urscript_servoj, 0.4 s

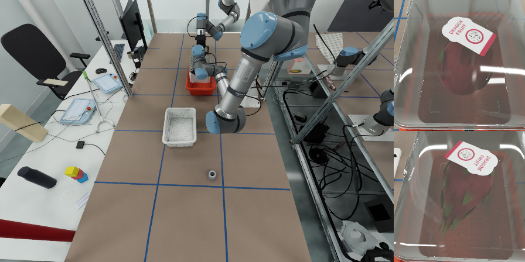R joints 41 -86 119 -56 127 -15, 363 -253 208, 2 45 -89, 100 -3 1, 70. L joints -30 -128 -106 -108 -118 10, 367 0 210, -1 -44 -90, -100 2 1, 1. Camera 337 1120 1022, 3 -58 -81, -100 -3 -2
servoj([0.7107, -1.5042, 2.0688, -0.9738, 2.2099, -0.2642]) # right
rq_move(52) # right
servoj([-0.5176, -2.2296, -1.8418, -1.8771, -2.0660, 0.1761]) # left
rq_move(253) # left

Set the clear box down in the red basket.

servoj([0.7031, -1.5219, 2.0844, -0.9612, 2.2058, -0.2614]) # right
servoj([-0.5052, -2.2358, -1.8494, -1.8753, -2.0549, 0.1714]) # left
rq_move(254) # left
